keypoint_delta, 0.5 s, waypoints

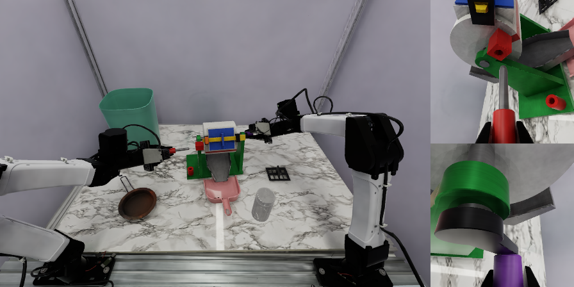R 152 485 648, -84 47 27, -9 -62 78, 23. L -162 457 503, 78 27 56, 15 80 -59, 20. Camera 636, 1 64 77, 100 -1 0

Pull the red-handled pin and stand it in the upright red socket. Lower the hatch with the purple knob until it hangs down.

R502474503507511496508524492 L509483499497515485490572474
